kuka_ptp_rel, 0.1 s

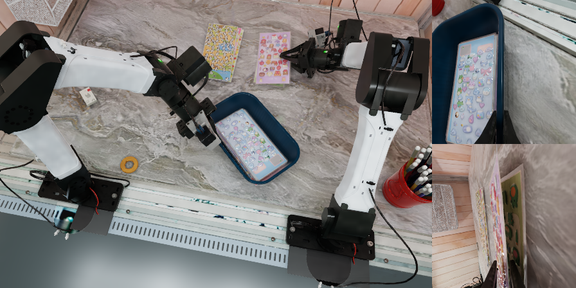R joints 1 136 87 -6 -60 36, 504 -153 20, 28 87 -41, -7 -41 -91, 14. L joints -42 96 53 -27 41 93, 174 -3 61, -26 -66 -71, -66 65 -37, 8. Camera -145 -60 725, 42 8 -91, 18 -98 0

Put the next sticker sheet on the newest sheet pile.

R: PTP_REL {A1 -0.19, A2 -0.34, A3 1.40, A4 -3.76, A5 2.52, A6 -2.74}
R: GRIP(15.7)
L: PTP_REL {A1 -0.03, A2 -0.06, A3 -0.06, A4 0.08, A5 -0.07, A6 0.00}
L: GRIP(0.0)
